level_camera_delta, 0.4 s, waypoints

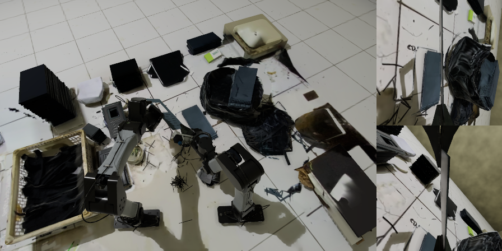R -45 823 473, -60 0 80, 53 -74 40, 1. L -141 774 510, 39 64 67, 53 -74 40, 2. Camera 987, -2 87 50, 100 2 0

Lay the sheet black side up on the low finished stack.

R502500498500500500534 L500501500500500500498
